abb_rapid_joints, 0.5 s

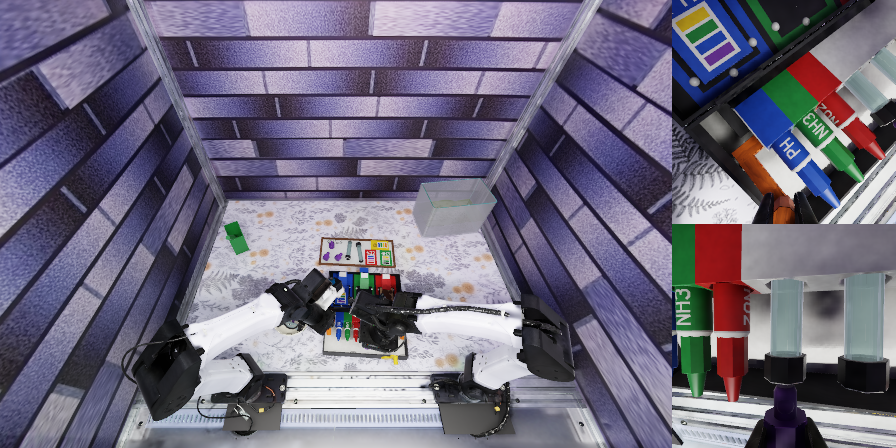R joints 68 85 55 -48 -7 77, 93 -26 77, -3 24 -97, -16 -96 -23, 21. L joints -45 70 41 -39 16 -12, 154 86 83, 8 -45 -89, -62 -72 31, 14. Camera -143 68 886, 65 0 -76, 0 -100 0
T_ROB_R: MoveAbsJ [67.8,85.5,55.5,-47.6,-7.4,77.2], vmax, fine, tool0;
T_ROB_R: g_MoveTo 21.2;
T_ROB_L: MoveAbsJ [-45.5,70.1,40.7,-38.8,16.1,-11.6], vmax, fine, tool0;
T_ROB_L: g_MoveTo 14.2;

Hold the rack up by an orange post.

T_ROB_R: MoveAbsJ [67.1,85.9,55.5,-47.4,-7.5,77.1], vmax, fine, tool0;
T_ROB_R: g_MoveTo 9.4;
T_ROB_L: g_MoveTo 0.0;
